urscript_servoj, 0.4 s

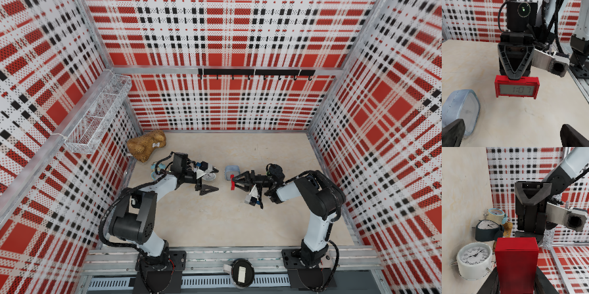R joints 24 110 38 72 -66 -90, 290 -7 146, 0 100 -1, 1 1 100, 33. L joints -12 91 49 -5 73 46, 289 78 164, -1 -98 -22, -100 0 2, 90. Camera -123 76 888, 64 -2 -77, -2 -100 2
servoj([0.4118, 1.9257, 0.6585, 1.2513, -1.1490, -1.5746]) # right
rq_move(164) # right
servoj([-0.2077, 1.5916, 0.8470, -0.0903, 1.2694, 0.8021]) # left
rq_move(6) # left

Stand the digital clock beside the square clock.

servoj([0.4118, 1.9257, 0.6585, 1.2513, -1.1514, -1.5685]) # right
rq_move(255) # right
servoj([-0.3130, 1.5955, 0.9937, -0.3780, 1.0078, 0.8671]) # left
rq_move(3) # left
